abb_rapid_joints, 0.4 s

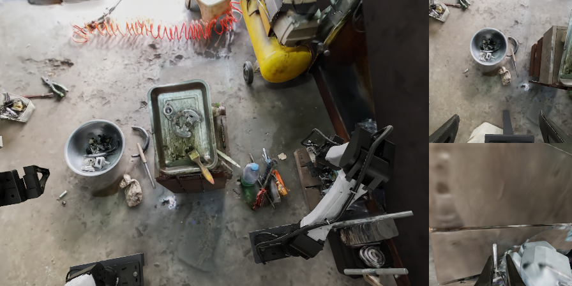R joints -41 142 59 3 16 -52, 241 -559 144, -4 -31 -95, 17 -94 30, 12. L joints 13 77 99 -85 6 12, 275 338 643, 48 1 -88, 0 -100 -1, 92. Camera 109 -66 1156, 31 -6 -95, -18 -98 0
T_ROB_R: MoveAbsJ [-41.4,141.8,58.7,3.0,15.7,-51.9], vmax, fine, tool0;
T_ROB_R: g_MoveTo 12.2;
T_ROB_L: MoveAbsJ [13.4,77.0,99.5,-84.5,6.3,12.2], vmax, fine, tool0;
T_ROB_L: g_MoveTo 91.8;

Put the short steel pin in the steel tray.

T_ROB_R: MoveAbsJ [-41.8,142.6,58.8,4.0,15.2,-52.4], vmax, fine, tool0;
T_ROB_R: g_MoveTo 11.6;
